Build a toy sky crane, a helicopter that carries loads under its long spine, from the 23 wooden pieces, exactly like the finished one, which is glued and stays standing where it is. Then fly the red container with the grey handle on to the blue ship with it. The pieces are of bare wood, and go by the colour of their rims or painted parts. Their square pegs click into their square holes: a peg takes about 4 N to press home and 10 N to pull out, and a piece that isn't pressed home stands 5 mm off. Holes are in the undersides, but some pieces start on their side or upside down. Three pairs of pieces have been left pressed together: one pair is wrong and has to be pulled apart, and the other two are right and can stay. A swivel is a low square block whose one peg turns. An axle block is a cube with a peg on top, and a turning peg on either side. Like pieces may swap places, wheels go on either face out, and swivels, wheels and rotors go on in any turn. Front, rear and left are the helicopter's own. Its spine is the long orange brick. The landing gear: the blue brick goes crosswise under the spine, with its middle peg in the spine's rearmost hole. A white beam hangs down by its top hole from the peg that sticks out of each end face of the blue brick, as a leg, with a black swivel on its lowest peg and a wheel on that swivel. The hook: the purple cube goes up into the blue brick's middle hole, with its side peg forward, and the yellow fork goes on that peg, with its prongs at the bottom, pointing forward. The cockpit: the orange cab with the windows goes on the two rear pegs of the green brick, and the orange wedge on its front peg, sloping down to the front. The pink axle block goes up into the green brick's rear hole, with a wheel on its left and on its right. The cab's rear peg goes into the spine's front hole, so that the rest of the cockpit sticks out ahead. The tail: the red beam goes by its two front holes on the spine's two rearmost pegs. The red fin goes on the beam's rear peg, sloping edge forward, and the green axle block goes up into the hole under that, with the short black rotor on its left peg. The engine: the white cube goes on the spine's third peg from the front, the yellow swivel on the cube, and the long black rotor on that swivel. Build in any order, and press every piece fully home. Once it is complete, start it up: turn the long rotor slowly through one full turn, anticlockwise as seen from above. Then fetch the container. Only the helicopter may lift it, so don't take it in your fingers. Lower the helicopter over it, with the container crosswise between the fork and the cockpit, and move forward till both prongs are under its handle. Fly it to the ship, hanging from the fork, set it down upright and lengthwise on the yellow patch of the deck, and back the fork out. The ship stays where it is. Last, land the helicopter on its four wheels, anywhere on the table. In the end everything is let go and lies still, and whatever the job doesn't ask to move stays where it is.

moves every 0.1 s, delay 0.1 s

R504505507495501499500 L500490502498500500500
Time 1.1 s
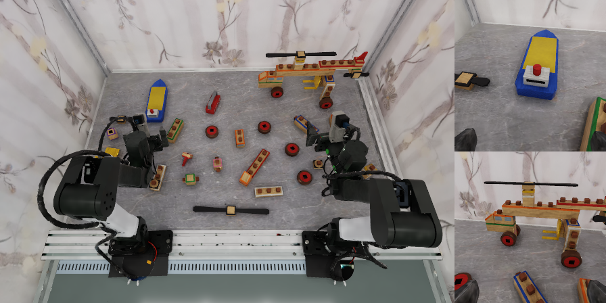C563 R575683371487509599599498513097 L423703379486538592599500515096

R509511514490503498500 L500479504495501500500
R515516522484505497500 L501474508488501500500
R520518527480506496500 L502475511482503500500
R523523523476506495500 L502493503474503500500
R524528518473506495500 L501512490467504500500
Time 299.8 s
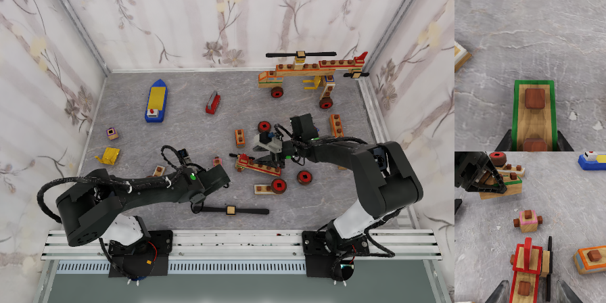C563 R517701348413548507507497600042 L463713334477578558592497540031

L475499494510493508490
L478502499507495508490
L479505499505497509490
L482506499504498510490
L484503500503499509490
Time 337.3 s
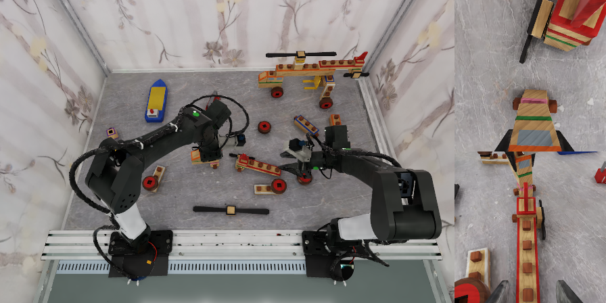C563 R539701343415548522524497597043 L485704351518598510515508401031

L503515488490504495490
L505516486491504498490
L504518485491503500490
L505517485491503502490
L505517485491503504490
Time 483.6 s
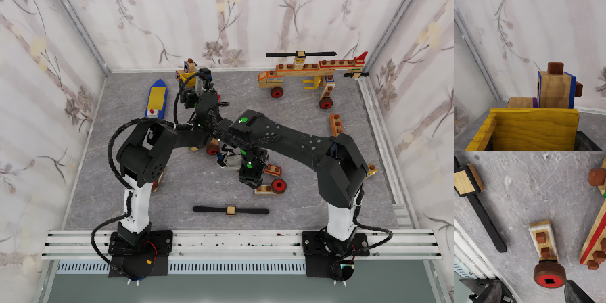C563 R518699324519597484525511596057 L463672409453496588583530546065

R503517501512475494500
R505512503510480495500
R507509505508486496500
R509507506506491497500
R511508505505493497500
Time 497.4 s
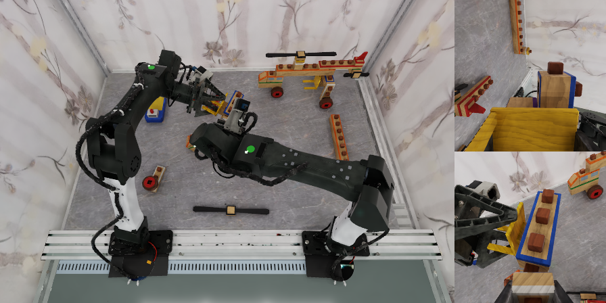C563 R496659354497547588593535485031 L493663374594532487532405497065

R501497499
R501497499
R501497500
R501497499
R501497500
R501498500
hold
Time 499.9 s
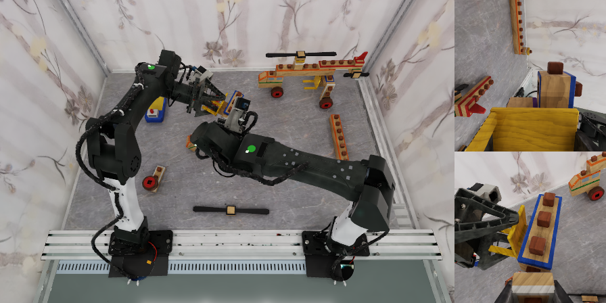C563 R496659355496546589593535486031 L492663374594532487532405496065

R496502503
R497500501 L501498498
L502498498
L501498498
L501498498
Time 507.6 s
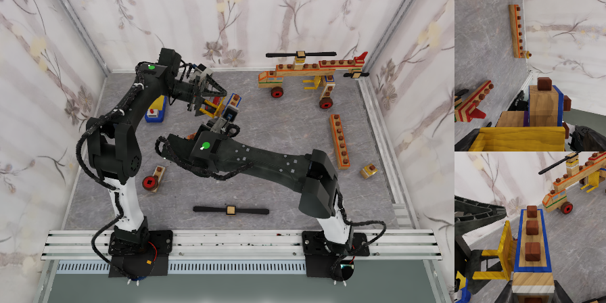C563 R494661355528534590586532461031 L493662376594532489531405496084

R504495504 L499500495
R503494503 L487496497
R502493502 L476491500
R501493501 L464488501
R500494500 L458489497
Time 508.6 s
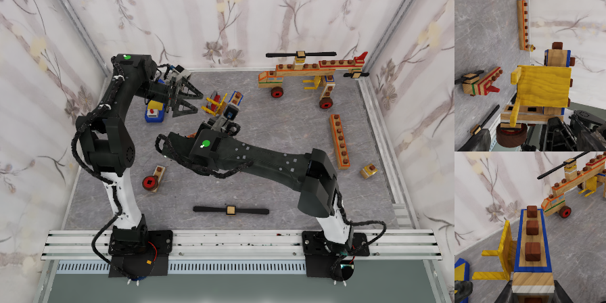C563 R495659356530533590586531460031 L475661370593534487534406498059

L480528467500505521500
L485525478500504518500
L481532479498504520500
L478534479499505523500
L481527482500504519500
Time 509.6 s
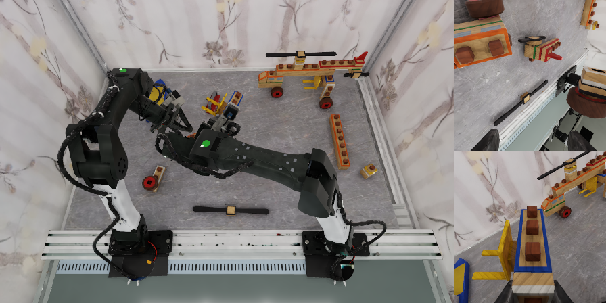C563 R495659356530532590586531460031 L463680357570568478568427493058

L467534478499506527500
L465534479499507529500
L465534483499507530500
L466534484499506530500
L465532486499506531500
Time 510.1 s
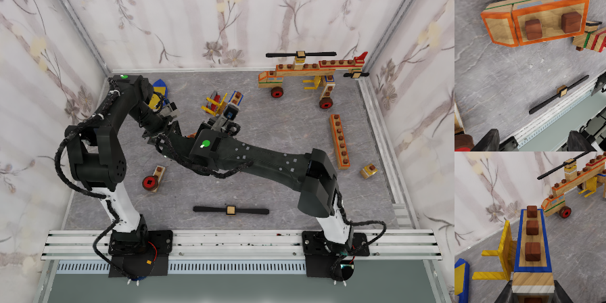C563 R495659356530532590586531460031 L453691352549583473584447489058

L466529486500506531500
L466526488501506531500
L465523489502505531500
L472515492502503524500
L473511494502503523500
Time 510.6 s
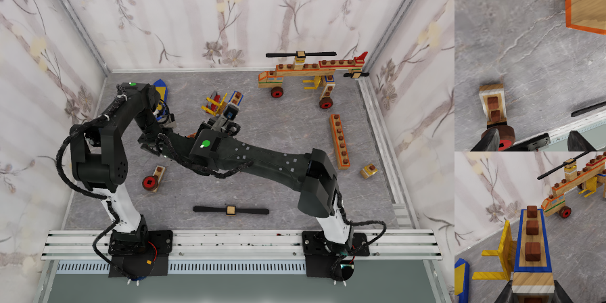C563 R495659356530532590586531460031 L442702349517594471595477480058

L475509494502502521500
L476509493502502521500
L481506492501501516500
L486506492501501513500
L489506492501500510500
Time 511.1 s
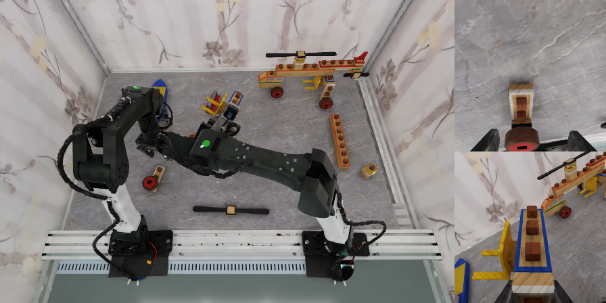C563 R495659356530532590586531460031 L437705349502596472597491477058

L491507491501500508500
L491507491501500508500
L492507492501500507500
L492507492501500507500
L493505493501500507500
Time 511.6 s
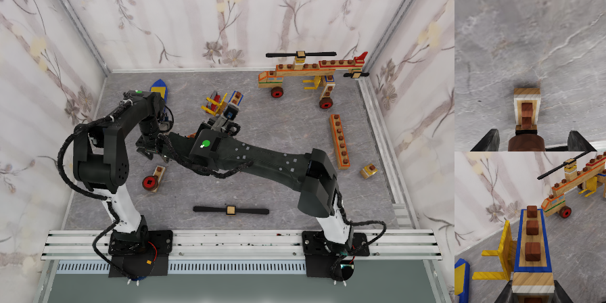C563 R495659356530532590586531460031 L436709348499596473597494476058

L494502493501500506500
L494500494501499506500
L495499493501499506500
L495499492500499506500
L495499492500499506500
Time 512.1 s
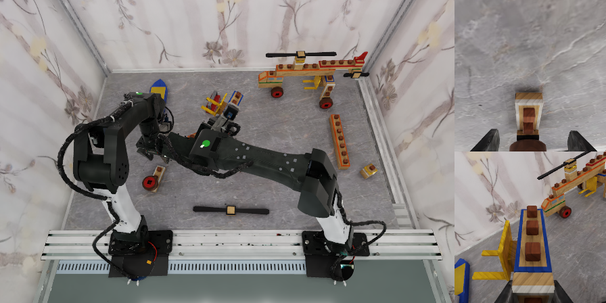C563 R495659356530532590586531460031 L435710348498596474597496476058

L495498493500500505500
L496499496500500503500
L497499498
hold
hold
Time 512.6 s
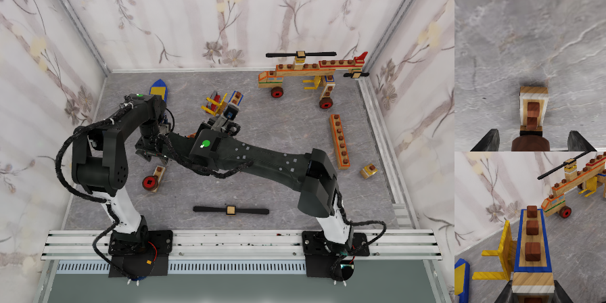C563 R495659356530532590586531460031 L434709347494597475597500476058

hold
hold
L500509496499501500500
L499517494499502500500
L499517496
L500516500
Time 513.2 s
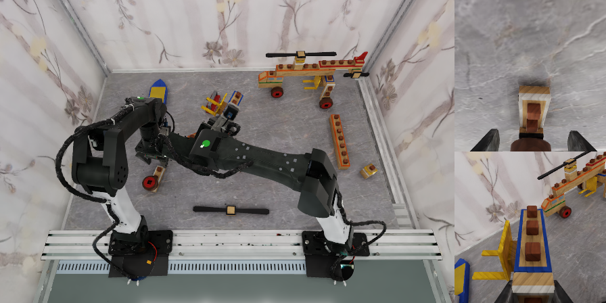C563 R495659356530532590586531460031 L434713344493596472597500476058

L500516504502503499500
L500517502502503499500
L500514502
L500513503
L500513503
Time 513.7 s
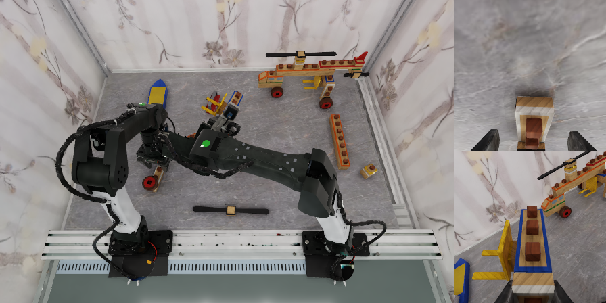C563 R495659356530532590586531460031 L433717343493596473597500476058

L500513502
L500514501
L500513501
L500511502
L500509502
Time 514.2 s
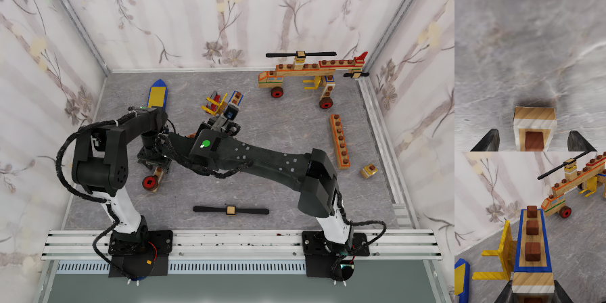C563 R495659356530532590586531460031 L433719343493596474597500476058

L500507502
L500507502
L500507501
L500506500
L500504500
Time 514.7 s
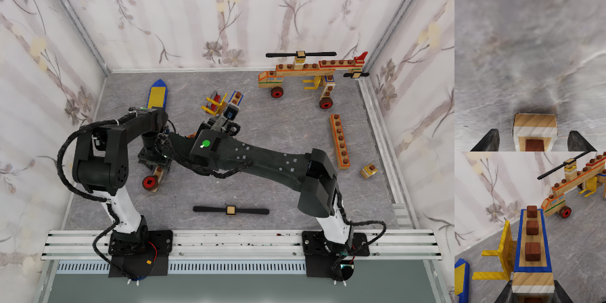C563 R495660356530532590586531460031 L433720343493597475597500475058

hold
hold
hold
hold
R503505502495499502490 L500500500500500500460
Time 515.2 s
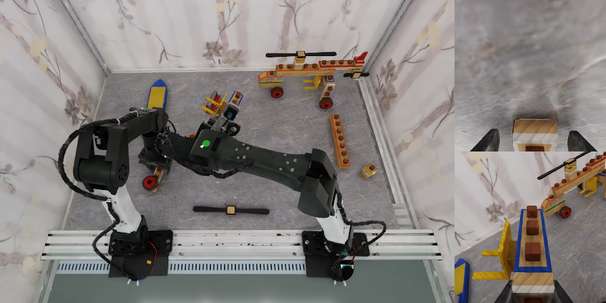C563 R495660356530532590586531460031 L433721343493596474596500474058

R505511505491498503490 L500500500500500500460
R508517508484496507490 L500500500500500500460
R507521510479494510490 L500500500500500500470
R503522510477490512490 L500500500500500500470
R497522508476487514490 L500500500500500500470
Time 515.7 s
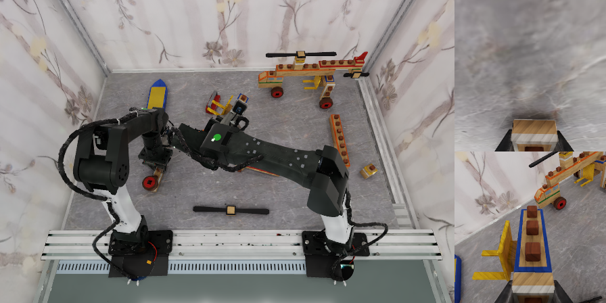C563 R500664359527545585585530457031 L433721343493596474596500474031

R490521505477483515490
R485518503478481516490
R481514501481478517490
R478509500483476519490
R475503499487474520490
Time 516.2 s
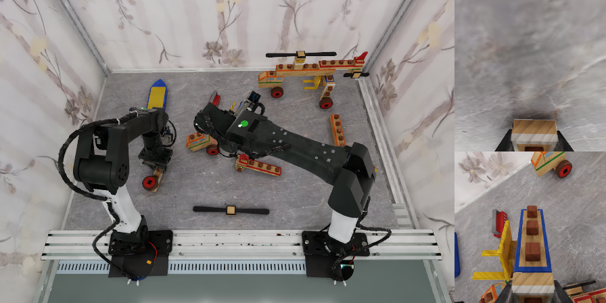C563 R505671362506569572586532461031 L433721343493596474596500474031

R473496499489473521490
R471490498493471522490
R469485497496470522490
R470480495499469522490
R469475495501469523490
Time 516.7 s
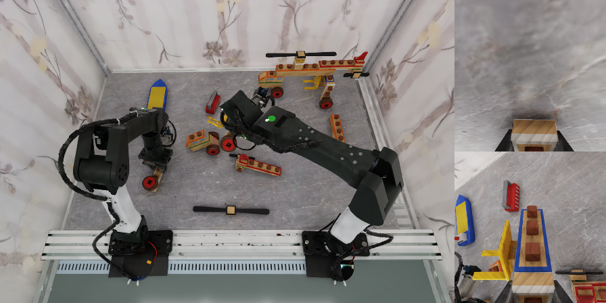C563 R505671362477576561587544478031 L433721343493596474596500474031

R470470494504468523490 L500487500
R471467493507468523490 L500474500
R472463490510468523490 L503461498500503495490
R473460488512467523490 L505452497502506491490
R475456487514467523490 L509448492503510484490
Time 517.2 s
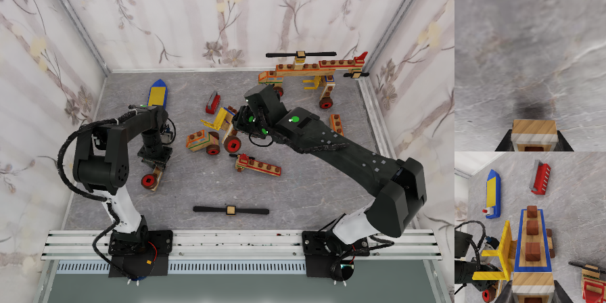C563 R504668361452570553582557498031 L434717344494596474596499472031

R477453486516468523490 L513449487503512480490
R479452483519468522490 L514452484504514477490
R481451480520468521490 L516453484505515476490
R484451479522468521490 L517452484507516475490
R487452478523468520490 L519451485508516475490
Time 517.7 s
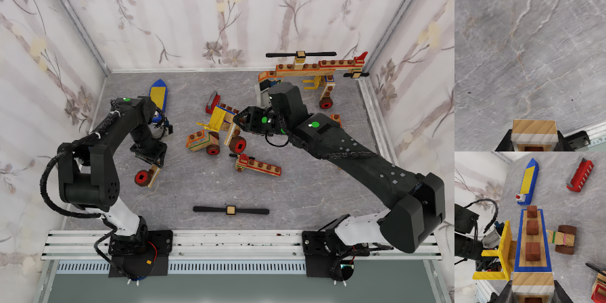C563 R504660357430555545569568525031 L437702340510597479588481456031

R488465477525468520490 L521451485510516475490
R489477477526468519490 L523452486512517475490
R490493475527469518490 L531455493513516475490
R493500474528470517490 L539458500514516476490
R492491477525474516490 L534467503511512481490
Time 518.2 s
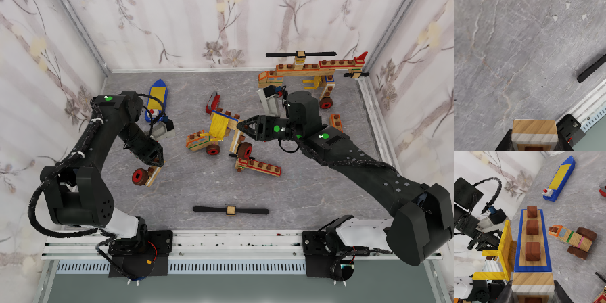C563 R507665351413537533549569553031 L444686337533593486569466436031

R495486474527475516490 L538468505511511481490
R498485471529475517490 L542466504511511480490
R499488472526477515490 L538468505511510482490
R502493467525477514490 L540465504511510481490
R504492464527477514490 L541463504512511480490
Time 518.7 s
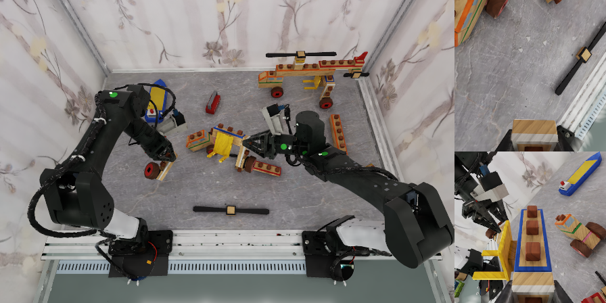C563 R509672344406524524534562571031 L456680338545588488554462425031

R505493466525478513490 L538464504512510481490
R505491467523480511490 L540461502512511479490
R503485470523481511490 L540460501512511478490
R502487472520483509490 L537461501512510480490
R500486477516485508490 L535462500511510480490
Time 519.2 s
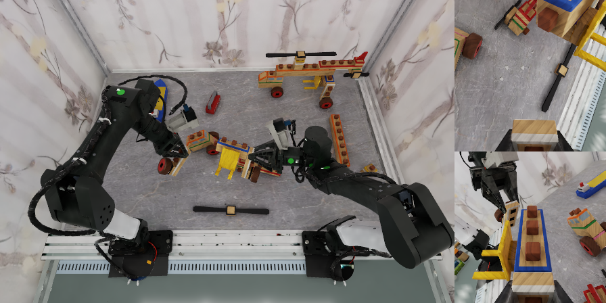C563 R513677336402514516521552583031 L468672337557581487536461416031

R498484483513487507490 L531464499510509482490
R497483487511488506490 L528465499510508483490
R497486488509489505490 L525468499509507484490
R498489488508490504490 L519472500508505486490
R498489489507490504490 L518477500507504488490
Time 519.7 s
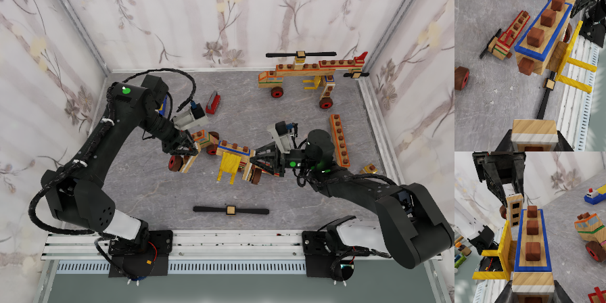C563 R513675335401511513517547586031 L474667336564576486526461411031

R498491490506491503490 L518480501507503489490
R498494492504493502490 L519481501507502489490
R498496495502495501490 L518483501506501489490
R498498498500497501490 L517484500504501490490
L516485499504501491490
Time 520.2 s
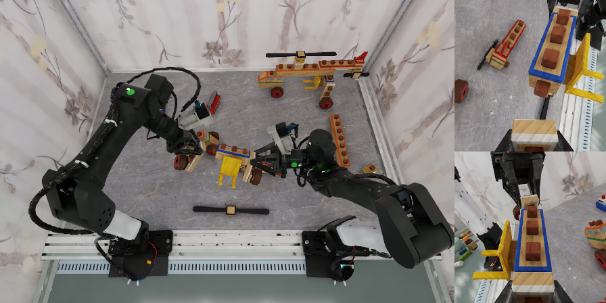C563 R513673332400507507509543590031 L478667336566574486522464409031

R499499502 L513484499504501491490
R499498502 L511484499503500491490
R499498502 L509484499502500491490
R500499502 L508484499502500491490
L508484498503500492490
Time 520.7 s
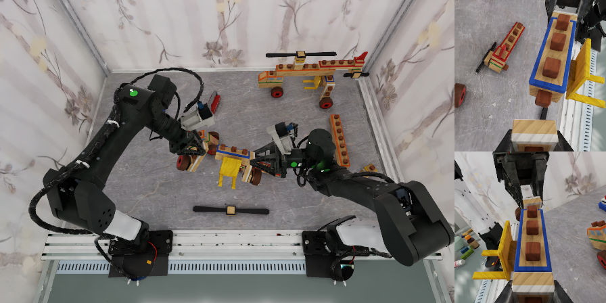C563 R512672332400507505508542590031 L480667336566574486521464409031

L508484498503500492490
L507485498502500493490
L505489498502500494490
L503494499501500497490
L502497500
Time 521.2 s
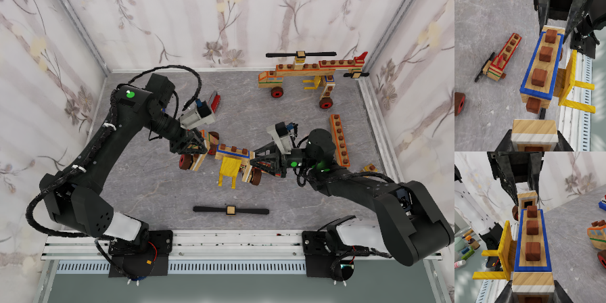C563 R512672332400507505508543590031 L481663335571569487519464409031

hold
hold
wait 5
L502502501
L504504500
L505505500
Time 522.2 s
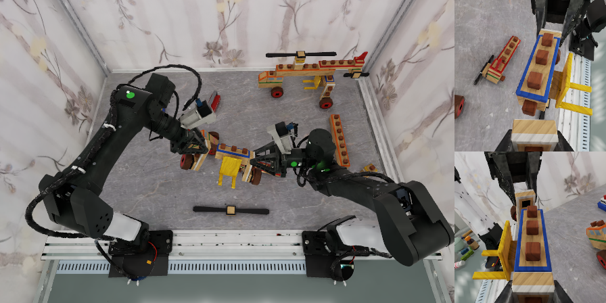C563 R512672332400507506508543590031 L482663335572569487518464408031

L505507501
L504507501
L504507501
L502506501
L500504502
